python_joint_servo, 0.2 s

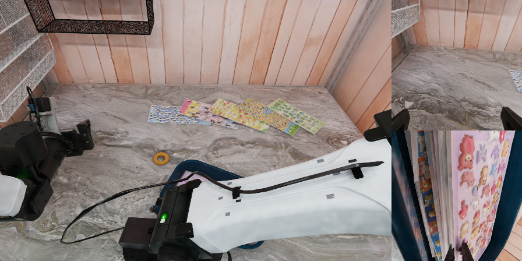R joints 78 110 72 -67 38 20, 159 -46 65, 56 -33 -76, 69 -32 65, 7. L joints 1 88 17 61 -4 -4, 384 320 126, 98 8 -19, 9 -99 6, 91. Camera -48 25 534, 71 -5 -70, -3 -100 4
right.servo_j([1.368, 1.922, 1.251, -1.169, 0.666, 0.355])
right.gripper.move(0.007)
left.servo_j([0.009, 1.540, 0.291, 1.066, -0.062, -0.073])
left.gripper.move(0.091)

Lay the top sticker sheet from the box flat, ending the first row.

right.servo_j([1.364, 1.874, 1.331, -1.295, 0.732, 0.371])
right.gripper.move(0.000)
